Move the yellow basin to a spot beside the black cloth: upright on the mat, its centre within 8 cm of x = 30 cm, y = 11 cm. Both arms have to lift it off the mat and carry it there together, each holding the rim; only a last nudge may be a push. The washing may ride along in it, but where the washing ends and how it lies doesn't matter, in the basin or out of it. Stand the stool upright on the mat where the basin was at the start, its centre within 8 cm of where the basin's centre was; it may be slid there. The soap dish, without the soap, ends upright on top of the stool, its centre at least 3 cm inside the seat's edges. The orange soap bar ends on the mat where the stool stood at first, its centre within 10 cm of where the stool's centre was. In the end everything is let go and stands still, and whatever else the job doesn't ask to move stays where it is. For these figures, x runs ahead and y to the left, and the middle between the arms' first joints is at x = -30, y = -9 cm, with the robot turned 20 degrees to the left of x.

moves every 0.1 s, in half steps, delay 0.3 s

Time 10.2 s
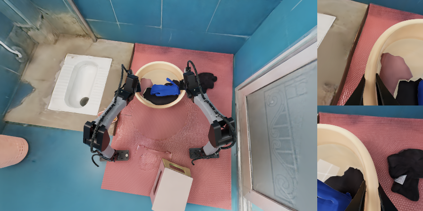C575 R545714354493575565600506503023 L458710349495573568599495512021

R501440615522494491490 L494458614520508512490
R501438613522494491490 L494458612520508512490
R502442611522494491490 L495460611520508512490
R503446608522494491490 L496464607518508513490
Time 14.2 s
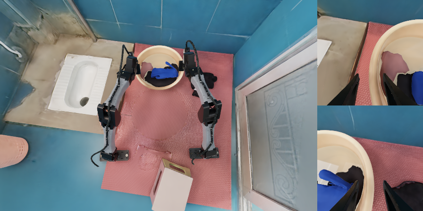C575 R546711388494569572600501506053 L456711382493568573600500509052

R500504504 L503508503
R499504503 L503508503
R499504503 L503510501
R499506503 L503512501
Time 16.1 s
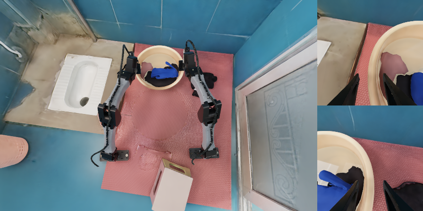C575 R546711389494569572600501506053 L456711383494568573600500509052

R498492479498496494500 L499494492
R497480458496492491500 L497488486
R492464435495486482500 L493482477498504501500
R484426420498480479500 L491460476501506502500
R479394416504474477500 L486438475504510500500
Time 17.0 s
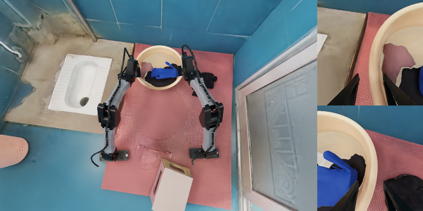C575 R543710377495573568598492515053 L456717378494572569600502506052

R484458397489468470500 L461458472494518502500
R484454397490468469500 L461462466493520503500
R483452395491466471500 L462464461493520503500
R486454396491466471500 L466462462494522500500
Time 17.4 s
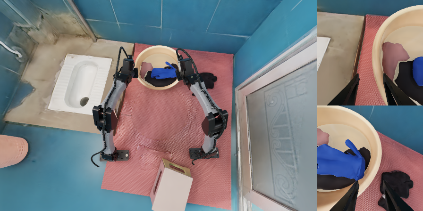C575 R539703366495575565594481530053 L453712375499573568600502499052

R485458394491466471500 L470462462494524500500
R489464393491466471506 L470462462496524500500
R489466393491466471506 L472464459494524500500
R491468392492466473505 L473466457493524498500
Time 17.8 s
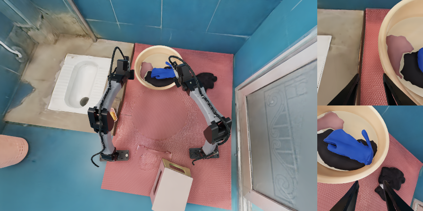C575 R535698352494579562584471545053 L448712371503577564600503492052

R493468393493464475500 L473464459495524498500
R495472391491464476500 L475468456495524498495
R495474391491464476500 L475468456495524498495
R495476391491464476505 L475468458495524498495
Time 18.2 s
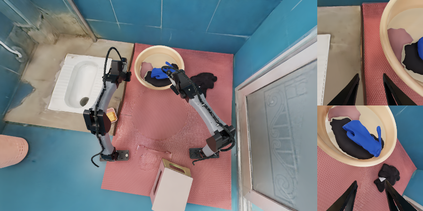C575 R530695339493581558571463560060 L443712367509579560598502483052

R496480390490462474505 L477470457496524495500
R501482390491462476500 L478472453496524495500
R503484390493462475500 L478472453496524495500
R506486388493462475500 L478470455496524495500
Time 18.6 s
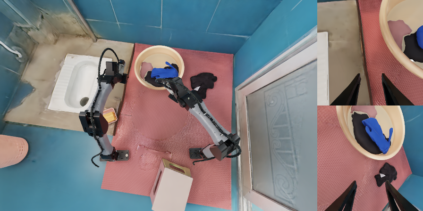C575 R526692325491584554556459572064 L439712362515582556597500474047

R506486388493462475500 L481470456498522494500
R508486392491462478506 L480472452496522495500
R510488391491460478506 L481474451495522493500
R514490392491460478505 L481474451497522493495
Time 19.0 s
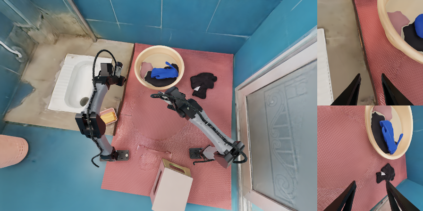C575 R523690311490586550536456582065 L435712357521583551594498466046

R515492389493458477500 L481476451497522493495
R518494390493458477500 L481476451498522494500
R519494392494458479500 L482474453498522494500
R521494393494458479505 L484476453498522494500
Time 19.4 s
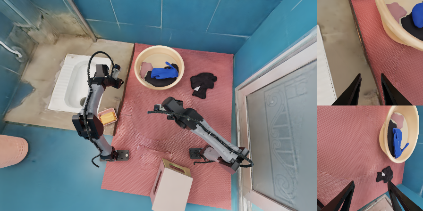C575 R520688296487588546515455588072 L432713353526585546591495459043

R524496394494458479505 L483476451497520493500
R526496396494458479505 L483478451499520492500
R527498398494458479500 L483478451500520494500
R530498399495458481500 L481476451500520494495
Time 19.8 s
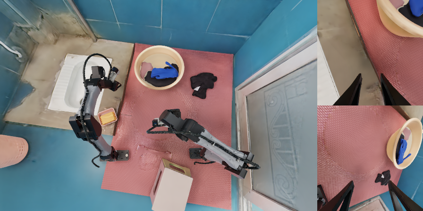C575 R518687281483589542492456590075 L428715348530586542588492452042

R530498399495458481500 L484476453500520494495
R532498400495456481500 L484478453500520494500
R533498402495456482500 L484478453498520494500
R536498405495456482506 L486478452498518494500
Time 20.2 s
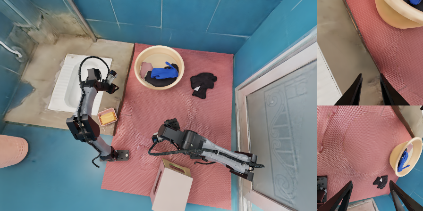C575 R516686266480591537469458586079 L424716343534586538584490447038

R536496405496458484506 L486478452500518494500
R537496407496458484506 L485480450499518492500
R537496407496458484500 L485480450499518492500
R537492411495458487500 L484480453499518492495
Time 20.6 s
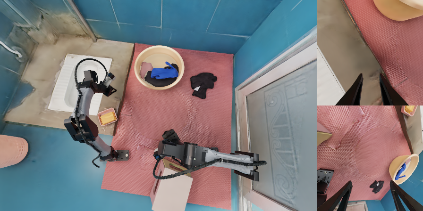C575 R515685251476592531448461576083 L420717339536587534580489441037

R537488411495460487500 L486480452500518494495
R535484414494460490500 L488480451498518494495
R533482412495460491500 L487482449497518493500
R534488414494462490506 L487480449497518493500
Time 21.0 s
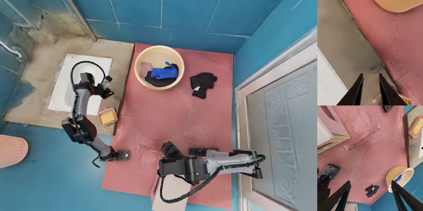C575 R516686236474593525430464561087 L416719334539587530577488437034

R534490414495464487506 L487482449499518492500
R534492414495466487500 L489484449497518493500
R534490416496466489500 L491484448496518491500
R537492417496466489500 L491482448496518491500
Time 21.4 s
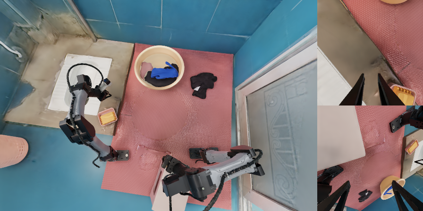C575 R516684221470594519417465544091 L412720330540588527572488432031

R538490419496466489500 L490484446496518491500
R537492424498468488500 L491486448496518491500
R539492423498470488500 L492488445496520489500
R542494424500470489500 L494488445496520489500
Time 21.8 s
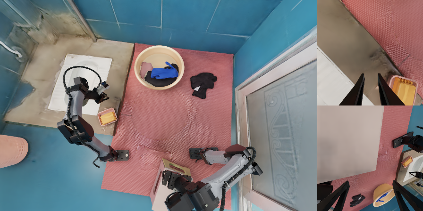C575 R517683206469594512409467526093 L408721325541588524568488427031

R542494426500470489500 L494490445496518489500
R544496430500470489500 L496492446495518487500
R543496432500470489500 L496492446495518487500
R544498432503468490500 L496492446495518487500
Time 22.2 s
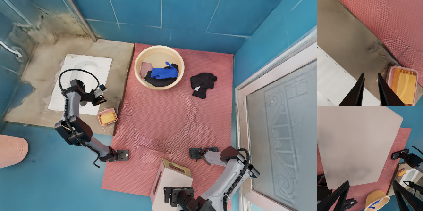C575 R520683191469595506405469508093 L404721321542588520562488422031

R544498430505466492500 L497494443492518486500
R544502430507464491500 L499498441492520486500
R541504435508462493500 L500500440490520485500
R535502463508472493500 L506500448491516486500
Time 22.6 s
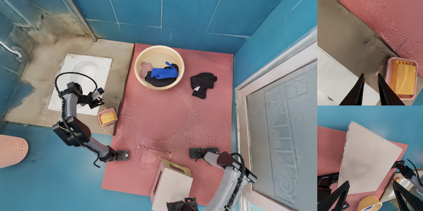C575 R523683177470595501405470492093 L401722316544588518556489418031

R531500469507474495500 L509502451491514486500
R527496470507476495500 L510500453491512486500
R529498465507474495500 L508500454491512486500
R526500477507478495500 L506498459491508486500
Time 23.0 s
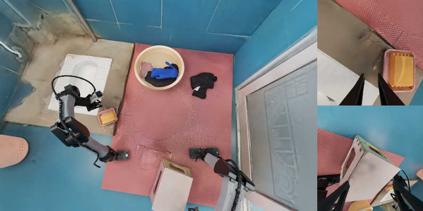C575 R527685165471596499407472476093 L398723312546588514549488414031

R525502488507480495500 L511500462489508487500
R521498492507482497500 L514502463489506487500
R520496490506484498500 L516502464489504487500
R518496491506484498500 L515500466489504487500
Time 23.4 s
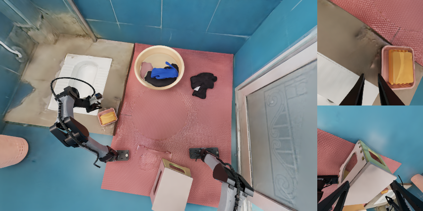C575 R529686158471596498410472466093 L397724309547587513545488411031

R517496494506486498500 L514498469489502489500
R516494496506486498500 L513498472489502489500
R515496494506486498500 L512500470489502489500
R515496499507488497500 L511498472491502488500
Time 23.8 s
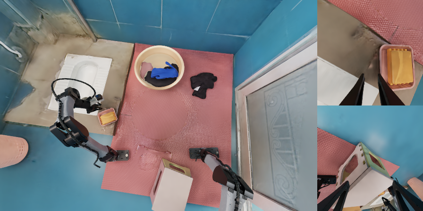C575 R531687155472596497413473459093 L398725308548587511543487411031

R512494504506490498500 L511496472491502488500
R511492511506494498500 L510496475492500490500
R512490515506496498500 L512494474492500490500
R512490515506496498500 L512494476492500490500
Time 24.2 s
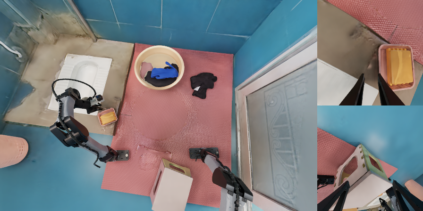C575 R531688152472596497415473455093 L398725307549587510542487410031

R512490515506496498500 L509492479492500490500
R510494515506496498500 L511492483493500492500
R508496516 L509492490495500493500
R506496510 L507494497
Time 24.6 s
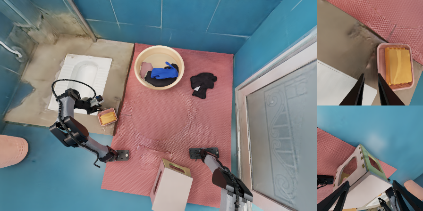C575 R531688152471596497415473454093 L398726306550586509541485410031

R503496507 L504496500
R501496504 L501496504
R501496502 L500498506
R501496502 L500498506
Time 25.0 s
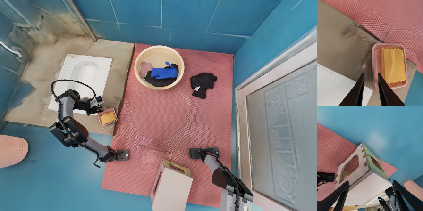C575 R532688153472596499416475452093 L399725304552585506541481411031

R501496502 L498498505
R501496502 L498498505
L498500505
hold
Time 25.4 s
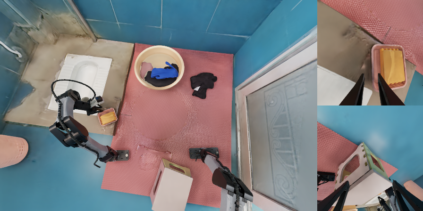C575 R532687153473596499416476452093 L400725304553585506541481411031

hold
R499504498
R499504498
hold
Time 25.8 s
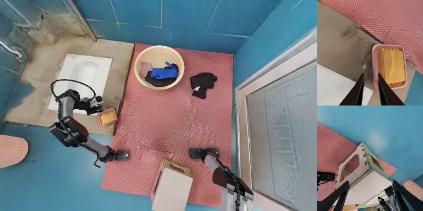C575 R533687154472596498416475452093 L400725304553585506541481411031

R499524498507502495500 L511514500
R499546498515502490500 L523528498
R497572499524502484500 L532538494
R497596499533502479500 L538540492
R499608503539502474500 L532532500
R500608506539500474500 L526528505505500502500
R492586523530500478500 L519518510508500503500
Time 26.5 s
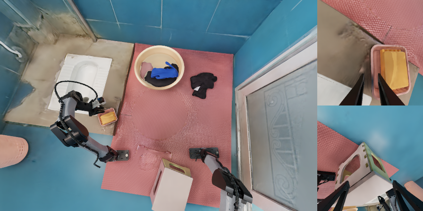C575 R532691153475597504415480451093 L402730303553584505540479411031

R484566542521502483500 L514514509506498504500
R478538549513502489500 L513510506
R475520546505500492500 L511512502
R473502542 L508514499501500504483
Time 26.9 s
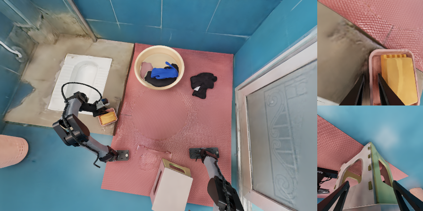C575 R532706154483597520414496448093 L406734303554584505540479411030

R470492546 L507514497501502504483
R462492553499506498500 L506512493500502504478
R449492567506514498500 L506510493498502505487
R440494579510520498500 L502510495500502506500
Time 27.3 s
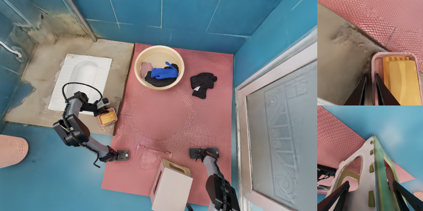C575 R528711160487597522415500448093 L406735304554584507541481411018

R438494584512522498500 L499512498501504508500
R436496595515524499500 L499498498503502507500
R436496606516524498500 L496484501504500509497
R445496598517520500500 L494480502503498507497
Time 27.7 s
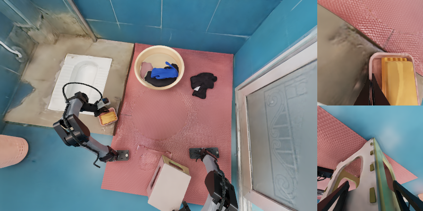C575 R521710164489598518412499453094 L408734303556583506542478412004

R453498606519518499500 L497462503502494506497
R457498611518518497500 L499442503501488504497
R464500606518516497500 L501434502503486503497
R468500617519516495500 L511420500502484499497
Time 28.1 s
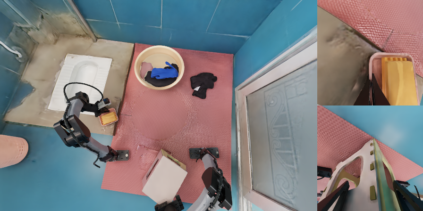C575 R512710172491598517407498464094 L409734303554584506542479412004

R472500622519514495500 L520412497499482496497
R481502612519512495500 L523420493495482493497
R483502622519512495500 L531416490489480489497
R487502623519510493500 L536412488485478484497
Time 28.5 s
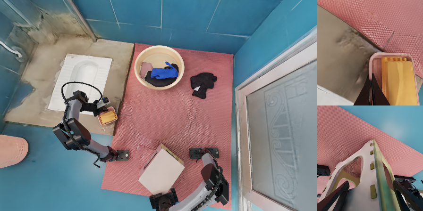C575 R505710182492598517404497472094 L408729304550586511546484413004

R493502616521508492500 L536418488485480484497
R498504623520508490500 L546414487484480480497
R501504626520506490500 L554412484481478477497
R506504616520506490500 L552416484483480477497
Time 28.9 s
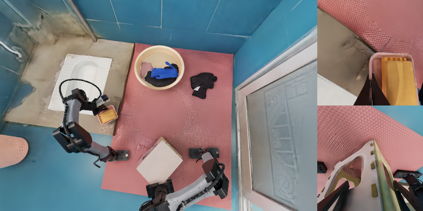C575 R501709194492598517403496478094 L410722305549586512551482416004

R507504624520506490500 L556414485483478477497
R509504623519506488500 L559414482482476475497
R512504615519504488500 L556418483483478477497
R515506623519504488500 L562416483482478475497
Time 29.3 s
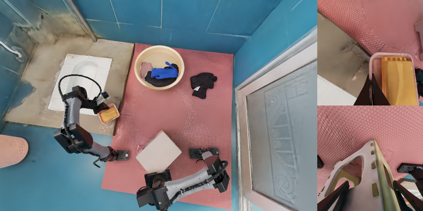C575 R499709206492598518402496481094 L415715305552585509555475420004

R518506624517504489500 L564416484481476473497
R520506614517504489500 L560422483484478474497
R522506620517504487500 L564422482484478474497
R522506620517502487500 L566420483483476472497
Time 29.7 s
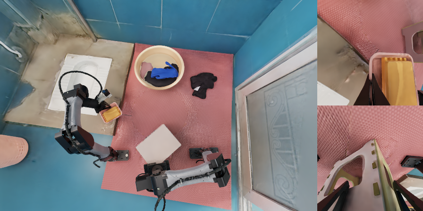C575 R497709218492598518401495484094 L421709304556583507559466426004

R523506609517502487500 L563424485484478474497
R523508615517502487500 L565422486486476473497
R524508617515502488500 L567420485483476472497
R525508610517502487500 L561426485486478473497
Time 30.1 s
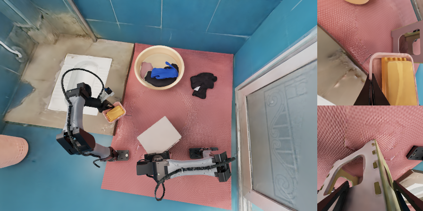C575 R498709231492598519401495486094 L429704303561579505561458433004

R523508615515504488500 L567424485485478472497
R521506616515502488500 L569422484484476470497
R522506601513502489500 L561426485486478473497
R519508595515504488500 L557428487487478473497
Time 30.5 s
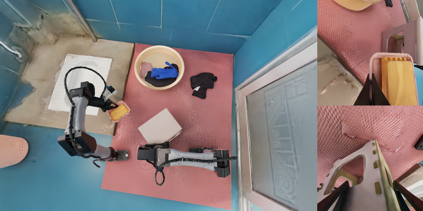C575 R498709243493598519401495487094 L436700303565576504563450440004

R516508586513502489500 L556432489487478473497
R514510582512502487500 L558434490487478473497
R513510583512504487500 L562434489489480472497
R512510547513504489500 L560436488490480474497
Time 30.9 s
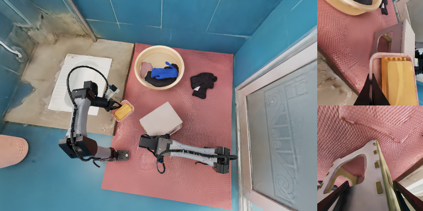C575 R499708253493598520401495488094 L444694302569572505563443448004

R511510511511504489500 L556436489493480477497
R509496484512504491500 L550438491495482481497
R508482465510506494500 L545442494497484482497
R507456469508506499500 L531450497497486482497
